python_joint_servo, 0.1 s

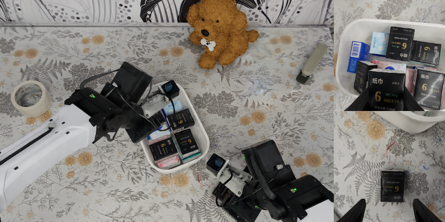R joints 24 69 38 -43 -11 -29, 201 -182 71, 19 29 -94, 81 -59 -1, 69. L joints -36 109 85 -38 7 21, 367 15 116, 32 -36 -88, -84 -53 -9, 42. Camera 52 -39 808, 44 2 -90, 2 -100 -1
right.servo_j([0.413, 1.196, 0.672, -0.754, -0.192, -0.498])
right.gripper.move(0.069)
left.servo_j([-0.623, 1.902, 1.490, -0.670, 0.126, 0.366])
left.gripper.move(0.042)

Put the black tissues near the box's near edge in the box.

right.servo_j([0.413, 1.251, 0.640, -0.684, -0.155, -0.468])
left.servo_j([-0.672, 1.893, 1.463, -0.645, 0.078, 0.306])
left.gripper.move(0.025)
